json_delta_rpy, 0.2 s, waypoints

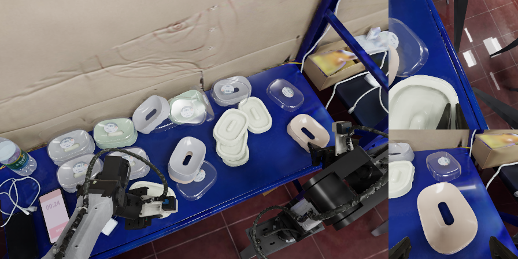R 175 -473 69, 84 -14 -52, -17 -99 -1, 92. L 162 67 76, -21 -53 -82, -93 37 0, 8. Camera -41 45 922, 42 -17 -89, -38 -93 0

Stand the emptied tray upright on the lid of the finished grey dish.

{"right": {"position": {"x": -3.4, "y": 17.8, "z": 7.3}, "rotation": {"roll": 4.8, "pitch": 2.3, "yaw": 0.3}, "grip": 1.00}, "left": {"position": {"x": -6.4, "y": 10.5, "z": 27.3}, "rotation": {"roll": 1.6, "pitch": 3.6, "yaw": 0.9}, "grip": 0.00}}
